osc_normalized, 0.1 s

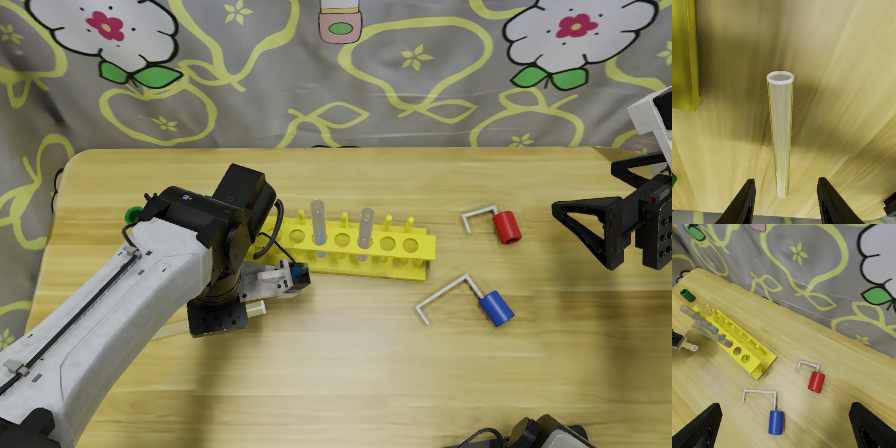R 257 -302 271, 64 43 -64, 43 -89 -16, 95. L 248 126 71, -2 21 -98, -100 -9 0, 47. Camera 76 -9 712, 39 -6 -92, -15 -99 0

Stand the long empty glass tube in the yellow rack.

[0.000, 0.000, 0.000, 0.000, 0.000, 0.000, -1.00, -0.002, 0.000, 0.002, 0.000, 0.000, 0.000, -0.01]
